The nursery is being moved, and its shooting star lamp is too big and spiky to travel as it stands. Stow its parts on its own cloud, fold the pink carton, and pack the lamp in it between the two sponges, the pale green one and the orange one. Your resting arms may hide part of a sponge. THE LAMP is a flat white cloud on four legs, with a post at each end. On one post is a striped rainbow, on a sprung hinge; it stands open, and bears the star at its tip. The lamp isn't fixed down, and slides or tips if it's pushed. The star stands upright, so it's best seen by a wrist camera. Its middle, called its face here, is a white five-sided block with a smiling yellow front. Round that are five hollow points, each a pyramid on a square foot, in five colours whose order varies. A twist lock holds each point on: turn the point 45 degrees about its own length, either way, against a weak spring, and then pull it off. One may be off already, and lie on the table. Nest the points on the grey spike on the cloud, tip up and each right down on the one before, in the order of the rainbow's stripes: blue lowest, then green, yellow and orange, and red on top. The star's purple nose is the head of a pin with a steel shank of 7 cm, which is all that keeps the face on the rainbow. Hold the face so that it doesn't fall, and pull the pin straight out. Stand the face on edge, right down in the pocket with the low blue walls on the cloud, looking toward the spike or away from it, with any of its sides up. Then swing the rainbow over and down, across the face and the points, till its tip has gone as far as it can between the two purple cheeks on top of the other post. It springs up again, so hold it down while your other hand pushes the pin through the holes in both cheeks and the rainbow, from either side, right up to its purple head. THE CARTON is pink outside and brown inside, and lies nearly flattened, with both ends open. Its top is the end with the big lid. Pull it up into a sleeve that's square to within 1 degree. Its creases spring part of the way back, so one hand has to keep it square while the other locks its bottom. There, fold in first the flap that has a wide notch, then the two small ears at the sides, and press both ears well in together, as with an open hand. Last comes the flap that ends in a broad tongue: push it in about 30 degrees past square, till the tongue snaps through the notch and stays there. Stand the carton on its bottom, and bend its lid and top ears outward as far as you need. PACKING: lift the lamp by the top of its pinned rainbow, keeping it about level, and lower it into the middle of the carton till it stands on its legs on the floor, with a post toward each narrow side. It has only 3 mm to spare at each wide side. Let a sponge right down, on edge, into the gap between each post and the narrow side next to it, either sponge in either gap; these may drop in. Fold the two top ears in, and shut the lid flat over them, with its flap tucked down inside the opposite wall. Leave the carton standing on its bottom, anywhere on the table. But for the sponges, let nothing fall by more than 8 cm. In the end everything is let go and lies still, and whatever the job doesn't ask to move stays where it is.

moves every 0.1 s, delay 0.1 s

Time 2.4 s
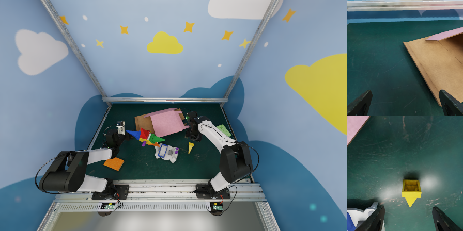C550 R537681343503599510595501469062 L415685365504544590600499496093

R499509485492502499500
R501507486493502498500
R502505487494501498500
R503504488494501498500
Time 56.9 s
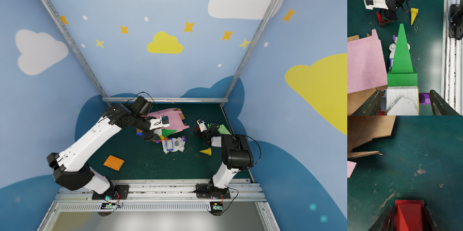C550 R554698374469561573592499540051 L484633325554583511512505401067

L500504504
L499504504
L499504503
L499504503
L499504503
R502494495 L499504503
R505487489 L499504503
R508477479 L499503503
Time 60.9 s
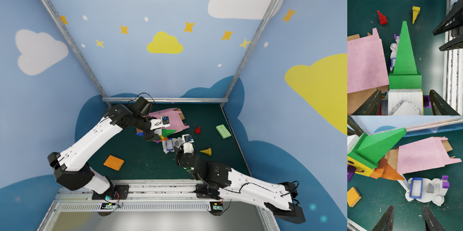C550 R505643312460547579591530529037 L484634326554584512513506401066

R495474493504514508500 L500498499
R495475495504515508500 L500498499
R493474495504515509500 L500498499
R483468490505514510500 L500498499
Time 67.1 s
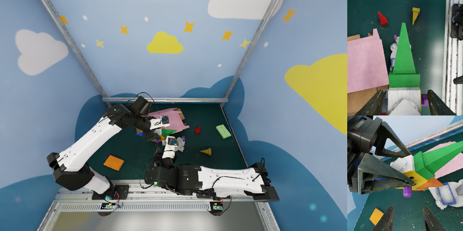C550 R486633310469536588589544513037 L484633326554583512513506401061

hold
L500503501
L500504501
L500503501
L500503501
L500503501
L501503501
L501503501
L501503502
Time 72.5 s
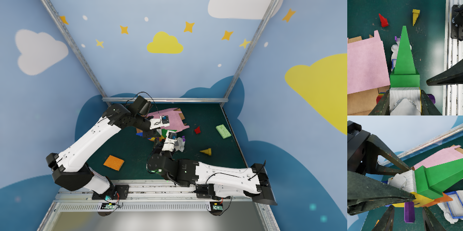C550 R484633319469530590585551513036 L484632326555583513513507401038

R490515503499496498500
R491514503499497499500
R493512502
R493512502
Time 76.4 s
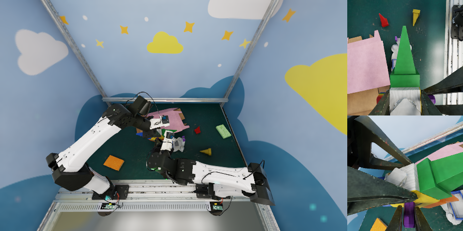C550 R481637320467531589586550515015 L484632326555583513513507401038

R499499499500500500504
hold
hold
R501500489
R503501479
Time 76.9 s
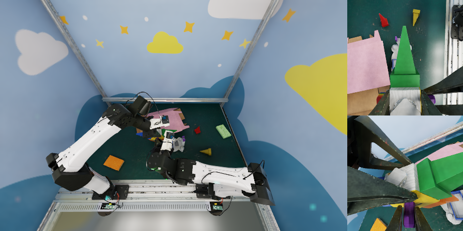C550 R482637320467531589586550514015 L484632326555582513512507401038

R505502469
R505504462 L499502501
R506504463 L500501502
R510498472 L504494503502501497490
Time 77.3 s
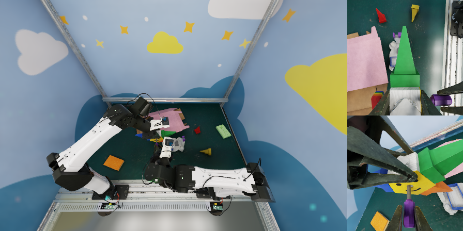C550 R481640310466533588587547516015 L483635325551585510513504401038

R510494479501503504500 L506488504504501495490
R509491488501503504500 L506486504505501495490
R509490492501504504500 L506484504505501494490
R508489493501504504500 L506484504505501494490
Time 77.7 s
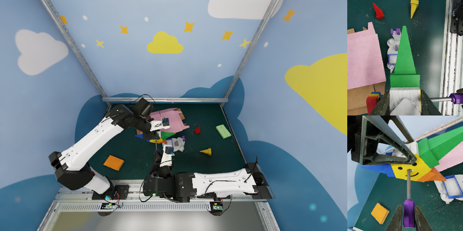C550 R482642304465534587587547517015 L482636325550586510513504401038

R508489492502504504500 L506484504505501494490
R509490493502504503500 L506484504505501494490
R509492494503504502500 L506484504505501494490
R509492494503504501500 L506484504505501494490
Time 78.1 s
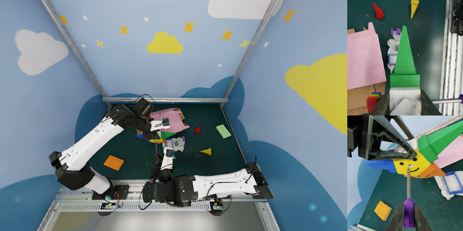C550 R482641300464533587586549517015 L483636325550586510513504401038

R508492495503504501500 L506484503505501494490
R508491498503504501500 L506485503504501495490
R508491501503504501500 L504486502504501495490
R507490503503504501500 L504486501503501495490
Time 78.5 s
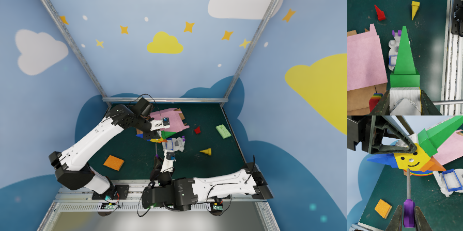C550 R483642298464534587586549516015 L483636325551585511513505401038

R506490503503504501500 L504486501503501495490
R506490503503503501500 L504486501503501495490
R506490503503503501500 L504486501503501495490
R506490503503503501500 L504486501503501495490
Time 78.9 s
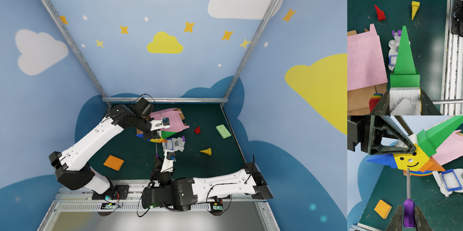C550 R483642298465534587586549516015 L483636325551585511513505401038

R506490503503503501500 L504486501503501496490
R506490503503503501500 L503488501503501496490
R506490503503503501500 L502492501502501497490
R506490503503503501500 L501496500
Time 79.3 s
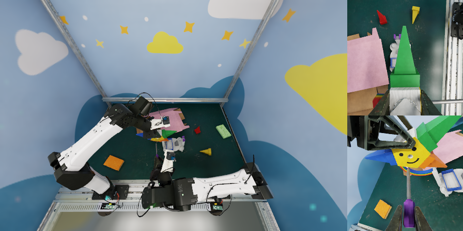C550 R483641298465534587586549516015 L484634326553584512513506401038

R506490503503503501500 L500496500
R506491502503503501500 L500497500
R505494502502502501500 L500497500
R503496501 L500497500
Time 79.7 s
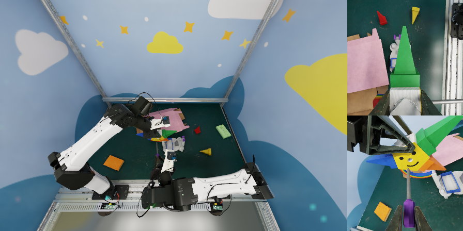C550 R484640299467532589586549515015 L484634326553584512513506401038

R502497500 L500497500
R502498500 L500497500
R502498500 L500497500
R502498500 L500497500
R502498500 L499497500
R502498500 L499498500
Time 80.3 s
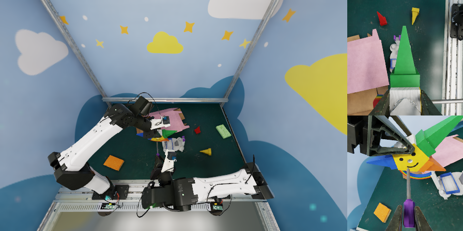C550 R484640299467531589586549515015 L484633326554583512513506401038

R502498500 L499498500
R502498500 L499498500
R501498500 L499498500
R501499500 L499498500
L499498500
L499498500
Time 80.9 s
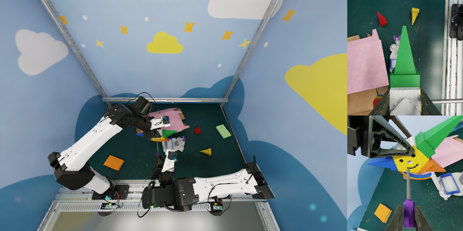C550 R484639299467531589586550515015 L484633326554583512513506401038

L499498500
hold
hold
hold
L499502499
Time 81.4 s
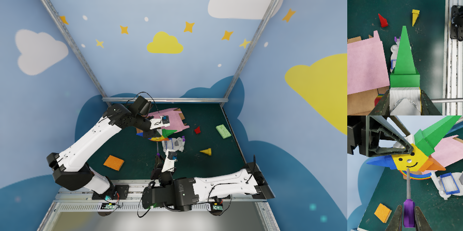C550 R484639299467531589586550515015 L484632326555583513512507401038

L499502499
R508504498500499495500 L499502499
R516508497500498491500 L499502499
R529513497500497488500 L499502499
R539520498500497487500 L499502500
R545526499500498485500 L499502500
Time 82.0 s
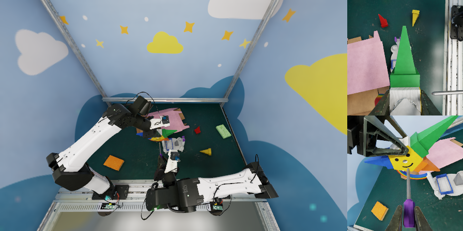C550 R493640298467533588589543517015 L484632326555582513512507401038

R533523500500498487500 L499502500
R531523506500499488500 L499502500
R533525511500499489500 L499502499
R538526515500498488500 L499502499
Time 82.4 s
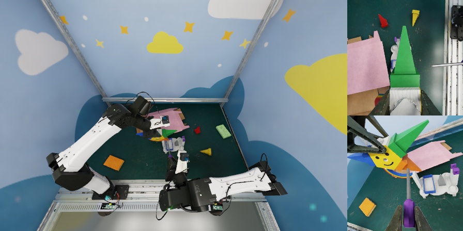C550 R502644299468534589591537519015 L484632326555582513512507401038

R536524521499497489500 L499502500
R530523525498496489500 L499502500
R513519516498495491500 L499502499
R506516516498493491500 L499502500
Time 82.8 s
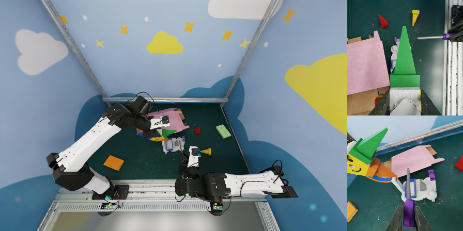C550 R518648308474535590594532514015 L484632326555582513512507401038

R503516519498492491500 L499502500
R511519529498493491500 L499502500
R510515531498491494500 L499502499
R503512531498488495500 L499502500
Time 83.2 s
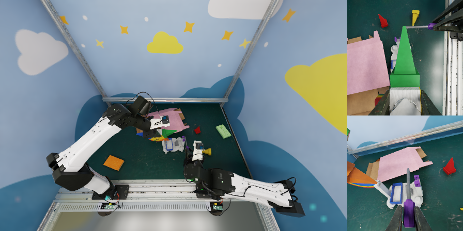C550 R527652317481538591596525510015 L484632326555582513512507401038

R497511531499485495500 L499502500
R495510532499484496500 L501501490
R494506532501483498500 L502501480
R487501522502483500500 L502500480
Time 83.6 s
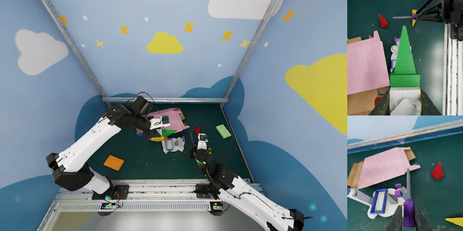C550 R536656329485543589598518508015 L484633324555583513511508401038

R487501524502483500500 L502494480
R491501528503484500500 L502490484
R497501529503487501500 L502492487499497502490
R502501529504487500500 L503486489498497502490
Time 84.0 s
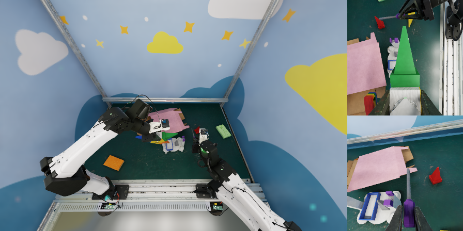C550 R540659337484546587598515510015 L485631319556582513511508401038

R504499528506486500500 L503480493498496501490
R508499528506486500500 L503479496497495501490
R514501521507486499500 L511492498493492501490
R516502513507486498500 L518504498489489502490
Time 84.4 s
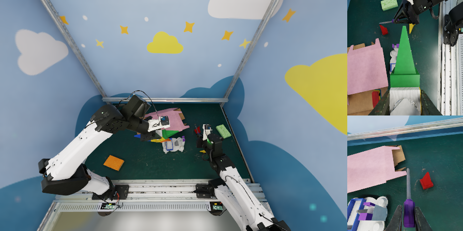C550 R548663344484549585599513511015 L486620318559579517514510402038

R517501507508486498500 L522510498488487501490
R517502501508486497500 L526511500487485500490
R519506496507485497500 L528509503488483497490
R518508493506486497500 L531506506489483495490
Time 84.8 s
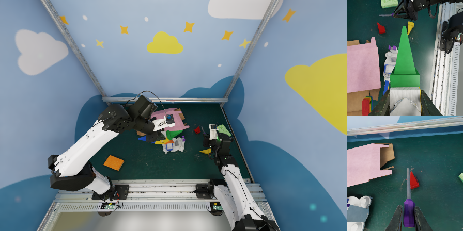C550 R561667344485549586599509512015 L493623317557581514524499403038

R518509492506485497500 L532505508490482494490
R517511491506485498500 L533506509489482494490
R518514491506485498500 L533505509490482494490
R518515494506485498500 L532504510490482493490
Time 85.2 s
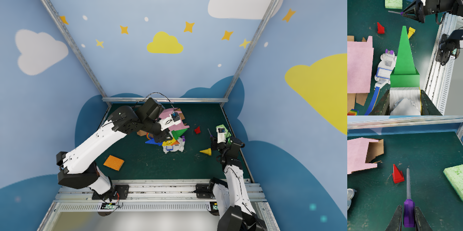C550 R575673341486551585599507512015 L502625318559579515539487409038

R518514497507485497500 L531504510490482493490
R520512500508485497500 L530503510490483493490
R511505502509486497500 L525503509493486494490
R513503507511486496500 L524503510493486494490
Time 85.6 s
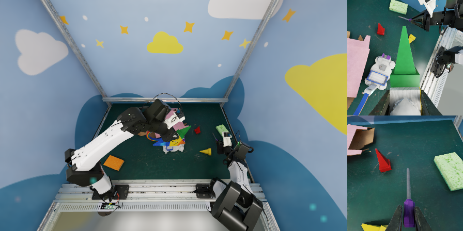C550 R584682338483554583599507515015 L508626320562577516551477417038

R518500512512487495500 L525504510492485493490
R526503514511489496500 L527507512490485493490
R525508514511490495500 L530510515488482492490
R520513514512490495500 L532512518486480491490
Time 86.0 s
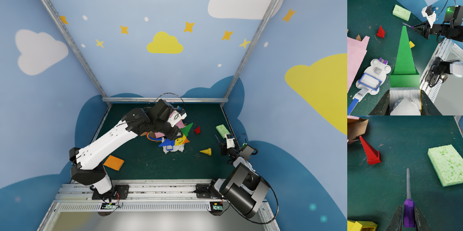C550 R592687340483554582598505518015 L513626323564575518558468425038

R509519511512490497500 L532511522485479489490
R503521509512491498500 L532510524484478488490
R498508508512492497500 L529510527484478488490
R494498506511492498500 L528510529483478487490
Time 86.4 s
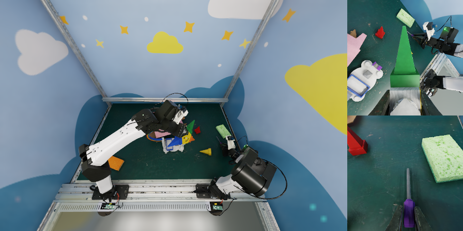C550 R597697342482554582598501521015 L521631329566572520569452446038

R492491504510493499500 L524510534483478486490
R491492502509493501500 L521508537483478485490
R489493501508493503500 L518508539482479485490
R489495500507493504500 L516510540482480485490
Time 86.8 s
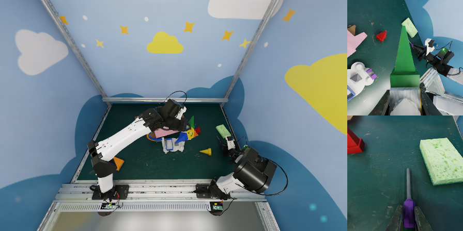C550 R597696343483552584598498521015 L524633339569568524572439467038

R488495500507494504500 L513512542481481485490
R489496500506494504500 L510510544482481484490
R489496500506494504500 L506507544482482484490
R488497499506494505500 L503506544483483484490
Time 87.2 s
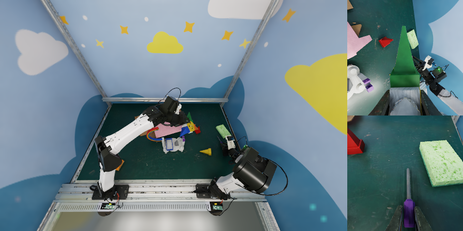C550 R598696343483551584598497522015 L523638353571565527569428493038

R488497499506494505500 L504503533487488486490
R488497499506494505500 L502503532488489487490
R488497499506494505500 L500503533488490486490
R488497499505494505500 L500504531488491487490
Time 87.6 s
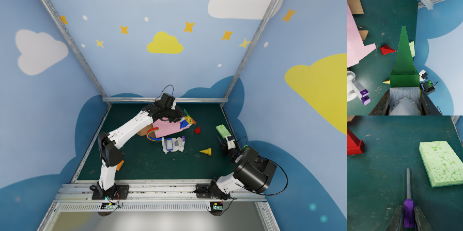C550 R597696343483551585597497522015 L520640364573561529561421512038

R489497499505494504500 L495507536488490487490
R489497499505495504500 L493508536487490488490
R490497499504495504500 L494505534488491488490
R490497499504495504500 L499502524492495490490
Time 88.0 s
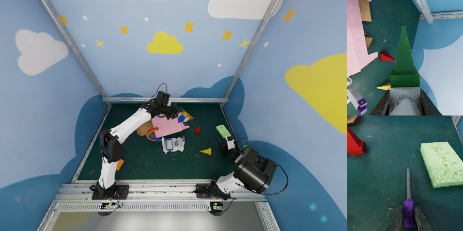C550 R597696343482550585597497523015 L514644378575558532550419531038

R490497499504495504500 L501501520493496490490
R490497499504495504500 L502500516494497491490
R490497499504495504500 L502500516494497491490
R490497499504495504500 L502502516494497492490
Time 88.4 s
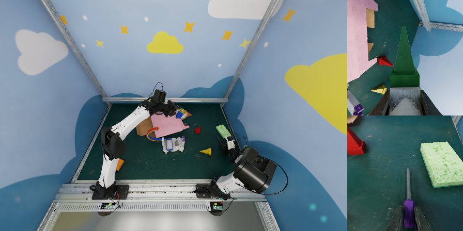C550 R597696343482550585597497523015 L511645383576556532544418537038

R490497499504495504500 L502502515495498493490
R491498499504496504500 L503501513496498494490
R493498499503497503500 L504500511497499494490
R495498500502498502500 L505500510497499494490
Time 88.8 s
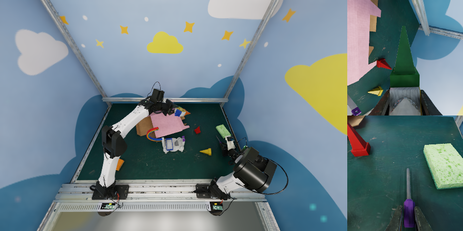C550 R595696343478548585597499525015 L509646386577555533541419541038

R497497500 L504500510497499494490
R498498500 L504501510497499495490
R498498500 L505501508497500496490
R498498500 L507500506498500496490
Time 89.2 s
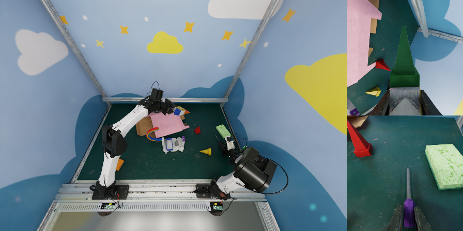C550 R595696343478547585597499526015 L508646388577554533538418543038

R498498500 L508501503498501497490
R498498500 L508502501498501497490
R498498500 L507502501498501497490
L507502501498501497490
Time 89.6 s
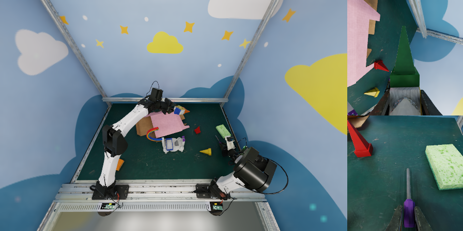C550 R595696343477547585597500526015 L508645389578553533537418544038

L507502501498501497490
L507502501498501498490
L507502501
L506502502
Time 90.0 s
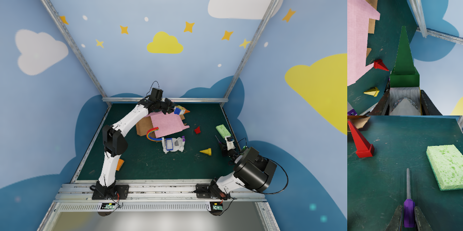C550 R594695343477546585596500526015 L508645389578553533537418544038

L506502500
L505502500
L505502500
L505502500
L505502500
L505502500
L505502500
L505502500
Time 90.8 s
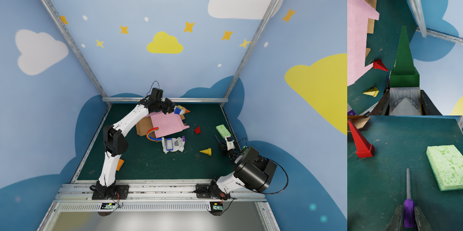C550 R594695343477546585596500526015 L508645389578553533537418544038

L504502500
L504501500
L504501500
L504501500
L504501500
L504501500
L504501500
R501504500 L504501500
R501507500 L504502500
R500511500 L504502499
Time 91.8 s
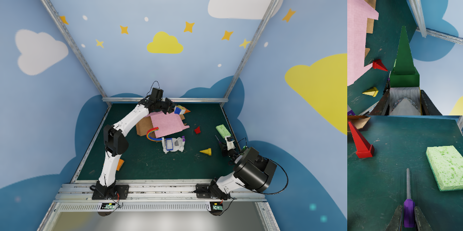C550 R595695343477546586596499526015 L509645389579552533536418544038

R500515500 L503502499
R499513499 L503501499
R500509500 L503501499
R500505500 L503501499
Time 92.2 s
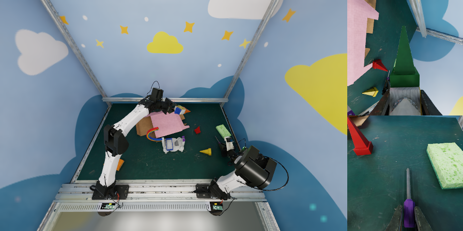C550 R595697343477546586596499526015 L509645389579553533536418544038

R500505500 L503501499
R499506499499500501521 L503501499
R499506499499500502521 L503502499
R499506499498500502513 L501501499
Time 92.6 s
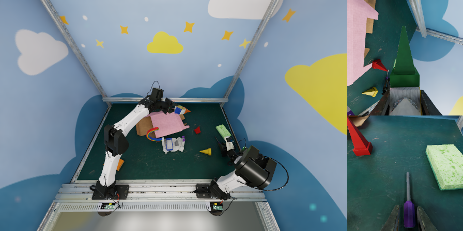C550 R595697343478545586596497526035 L509645389579552532536418545038

R499507499
R499507499
R499507499
R499507499
R499507499
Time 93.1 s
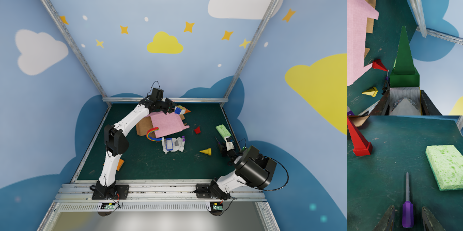C550 R595697343477545586596498526035 L509646389579552532536418545038

R501501492
R503494486
R505484481500499499500
R504475479501497497500
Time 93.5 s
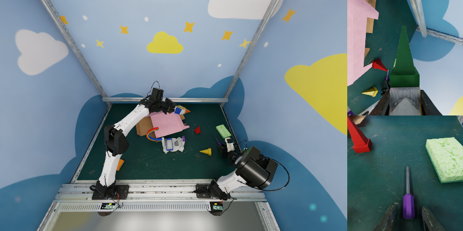C550 R596698339478547586597501524035 L509646389579552532536418545038

R497470489500493494529
R491470498499489492529
R479469513498485488515
R472468523497483485500
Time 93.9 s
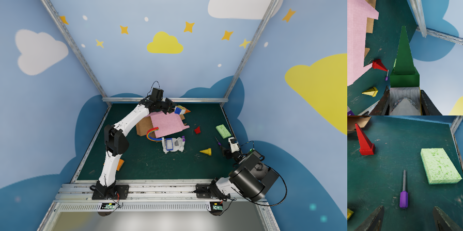C550 R595686340475547584593490534064 L509646389579552532536418545038

R467465529498484481500
R470463531499486479500
R470462531501488477500
R469461531502489477500
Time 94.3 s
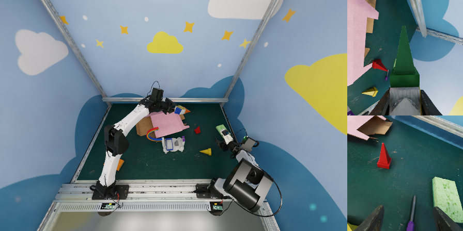C550 R583675350467550580582474550064 L509646389579552532536418545038

R465460530505490477500
R462458529507491477500
R458457527511492477500
R456456525513492478500
